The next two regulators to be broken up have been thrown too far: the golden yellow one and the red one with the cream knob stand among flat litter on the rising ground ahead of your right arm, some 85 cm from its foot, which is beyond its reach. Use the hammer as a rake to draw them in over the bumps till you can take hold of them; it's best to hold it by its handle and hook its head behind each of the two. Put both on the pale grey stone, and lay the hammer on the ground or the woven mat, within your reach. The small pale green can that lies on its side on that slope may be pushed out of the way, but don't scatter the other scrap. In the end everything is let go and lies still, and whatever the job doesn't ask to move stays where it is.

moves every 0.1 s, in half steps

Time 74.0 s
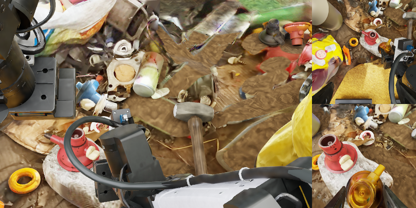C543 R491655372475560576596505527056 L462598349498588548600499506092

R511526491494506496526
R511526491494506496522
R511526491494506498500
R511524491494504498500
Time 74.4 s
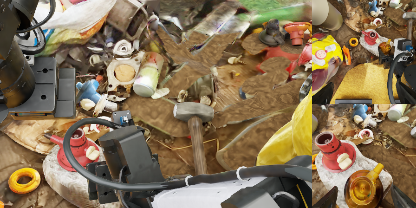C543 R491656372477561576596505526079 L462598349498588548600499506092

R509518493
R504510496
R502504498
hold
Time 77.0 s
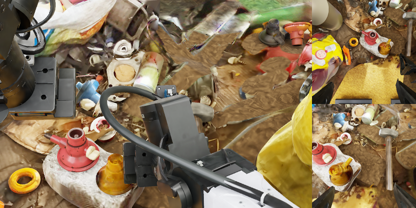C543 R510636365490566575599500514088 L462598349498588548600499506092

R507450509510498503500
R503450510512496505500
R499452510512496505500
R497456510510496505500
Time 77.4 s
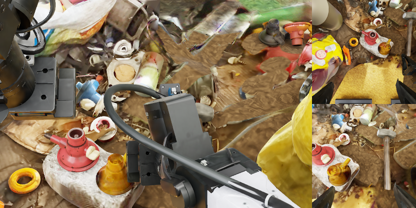C543 R512635365491565575599499513088 L462598349498588548600499506092

R495458510510496503500
R495458510510496505500
R497464508508496503500
R498476504
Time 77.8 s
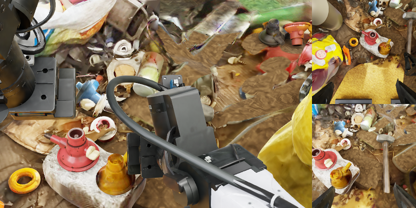C543 R512631366490562578599500513088 L462598349498588548600499506092

R498490502
hold
hold
hold
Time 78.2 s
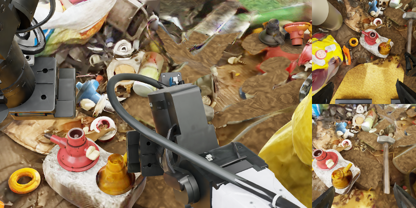C543 R511630367489562578599500515088 L462598349498588548600499506092

hold
hold
hold
hold
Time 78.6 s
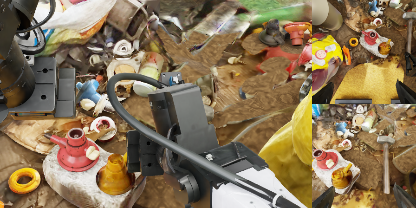C543 R511630367489562578599500515088 L462598349498588548600499506092

hold
hold
hold
hold
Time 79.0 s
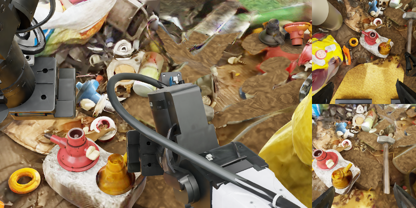C543 R511630367489562578599500515088 L462598349498588548600499506092

hold
hold
hold
hold
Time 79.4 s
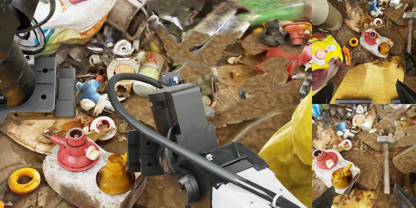C543 R511630367489562578599500515088 L462598349498588548600499506092

done
